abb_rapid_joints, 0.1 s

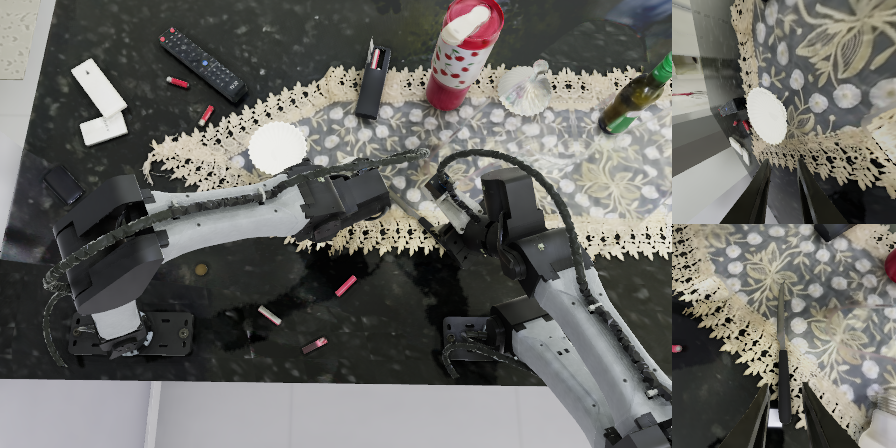R joints 18 44 23 -38 -14 -23, 180 -208 64, 39 38 -84, 71 -71 1, 34. L joints -65 108 75 -56 -41 -2, 245 43 84, 61 26 -75, -66 -36 -66, 29. Camera -73 -24 886, 29 0 -96, 1 -100 1
T_ROB_R: MoveAbsJ [18.1,44.5,23.4,-38.4,-13.7,-23.2], vmax, fine, tool0;
T_ROB_R: g_MoveTo 33.7;
T_ROB_L: MoveAbsJ [-65.4,108.3,75.2,-55.9,-41.2,-1.9], vmax, fine, tool0;
T_ROB_L: g_MoveTo 28.9;

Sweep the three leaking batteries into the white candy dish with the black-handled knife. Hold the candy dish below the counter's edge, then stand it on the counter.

T_ROB_R: MoveAbsJ [19.3,46.2,21.6,-32.9,-14.0,-22.1], vmax, fine, tool0;
T_ROB_R: g_MoveTo 33.5;
T_ROB_L: MoveAbsJ [-64.9,109.9,73.9,-52.6,-43.5,0.8], vmax, fine, tool0;
T_ROB_L: g_MoveTo 28.5;
